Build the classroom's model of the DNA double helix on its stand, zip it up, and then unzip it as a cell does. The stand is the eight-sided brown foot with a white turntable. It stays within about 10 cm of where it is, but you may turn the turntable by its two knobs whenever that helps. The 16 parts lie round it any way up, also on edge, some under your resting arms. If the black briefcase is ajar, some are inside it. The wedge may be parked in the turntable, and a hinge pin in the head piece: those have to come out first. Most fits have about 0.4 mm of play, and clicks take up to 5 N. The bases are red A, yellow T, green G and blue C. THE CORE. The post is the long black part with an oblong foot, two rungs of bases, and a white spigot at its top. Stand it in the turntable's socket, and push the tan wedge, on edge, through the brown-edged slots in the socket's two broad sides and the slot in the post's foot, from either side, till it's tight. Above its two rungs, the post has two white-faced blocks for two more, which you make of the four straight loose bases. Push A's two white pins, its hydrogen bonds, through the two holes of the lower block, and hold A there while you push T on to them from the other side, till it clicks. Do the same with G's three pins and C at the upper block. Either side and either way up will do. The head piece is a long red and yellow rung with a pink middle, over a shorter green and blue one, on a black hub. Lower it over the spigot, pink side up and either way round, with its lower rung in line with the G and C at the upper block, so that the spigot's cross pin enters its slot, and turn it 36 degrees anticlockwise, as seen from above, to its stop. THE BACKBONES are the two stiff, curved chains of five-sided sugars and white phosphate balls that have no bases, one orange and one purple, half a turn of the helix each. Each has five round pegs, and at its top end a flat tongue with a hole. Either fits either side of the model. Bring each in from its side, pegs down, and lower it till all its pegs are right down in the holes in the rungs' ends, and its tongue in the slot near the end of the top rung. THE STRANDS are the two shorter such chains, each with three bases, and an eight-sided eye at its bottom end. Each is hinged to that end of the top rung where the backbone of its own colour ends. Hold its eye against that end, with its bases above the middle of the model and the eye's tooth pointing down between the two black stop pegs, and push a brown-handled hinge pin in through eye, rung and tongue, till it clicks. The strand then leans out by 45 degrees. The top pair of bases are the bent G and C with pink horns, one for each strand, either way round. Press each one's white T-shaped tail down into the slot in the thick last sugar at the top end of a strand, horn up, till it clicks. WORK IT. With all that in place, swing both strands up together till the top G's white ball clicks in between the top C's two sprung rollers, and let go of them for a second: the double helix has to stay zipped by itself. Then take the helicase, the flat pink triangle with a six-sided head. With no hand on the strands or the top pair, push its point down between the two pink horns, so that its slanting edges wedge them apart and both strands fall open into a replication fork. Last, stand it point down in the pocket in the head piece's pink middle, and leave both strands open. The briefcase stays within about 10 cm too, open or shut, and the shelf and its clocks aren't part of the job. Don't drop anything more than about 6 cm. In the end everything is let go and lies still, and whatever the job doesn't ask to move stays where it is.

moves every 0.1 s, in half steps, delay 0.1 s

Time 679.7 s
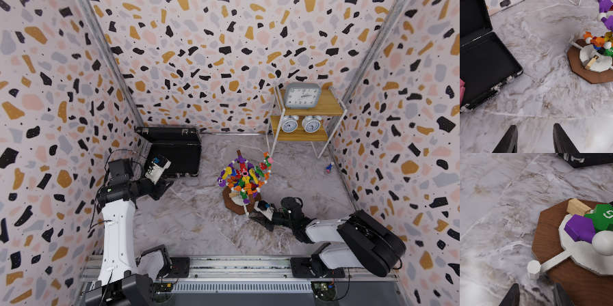C551 R531707332417546533536496593029 L445662348544565562581501441034

R556506520488518488500
R567498540482526483500
R573488551482528483500
R582466562488534486500
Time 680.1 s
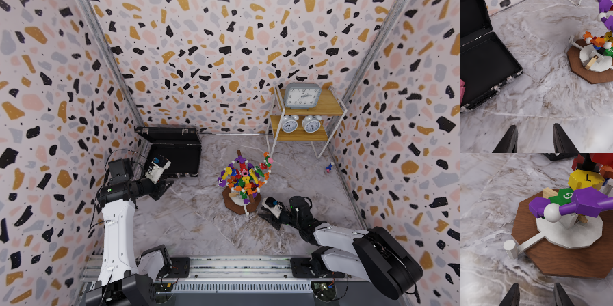C551 R541704339425550544549498587029 L445662348544565562581501441034

R590458564490536486500
R596458577490540486500
R598458593492544489500
R604468606490546488500
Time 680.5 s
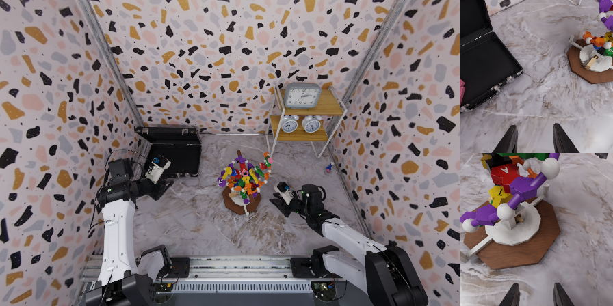C551 R556695353439553559568497573029 L445662348544565562581501441034

R611476611488546486500
R622482609488546488500
R628484605488546488500
R636492594488544488500
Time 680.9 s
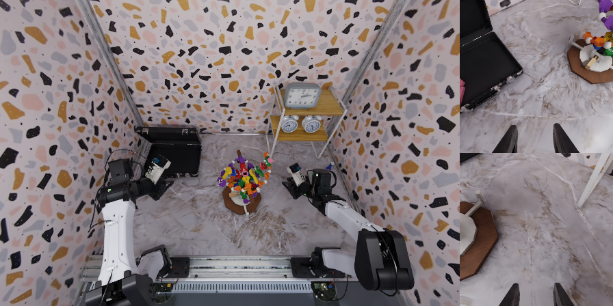C551 R575691372458559570585497553029 L445662348544565562581501441034

R641496587488544488500
R649502576488542488500
R652504568485542490500
R657510557485542490500
